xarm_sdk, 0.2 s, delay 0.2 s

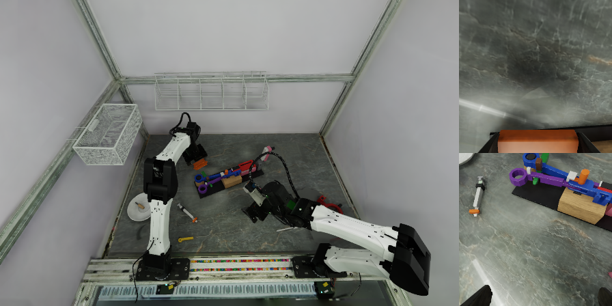R 216 -43 149, 46 56 -69, 76 -65 -2, 92. L 481 207 83, 16 -10 -98, 46 -87 17, 65. Camera -114 58 871, 64 -2 -77, -2 -100 1
right.set_servo_cartesian([216.5, -42.7, 149.5, -178.5, -46.2, 48.2])
right.set_gripper_position(841)
left.set_servo_cartesian([480.7, 207.0, 83.1, 170.2, -5.5, 29.1])
left.set_gripper_position(593)

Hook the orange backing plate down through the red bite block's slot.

right.set_servo_cartesian([216.2, -36.0, 161.1, -178.9, -50.1, 49.3])
right.set_gripper_position(850)
left.set_servo_cartesian([429.3, 166.1, 114.8, 166.6, 5.5, 33.4])
left.set_gripper_position(491)
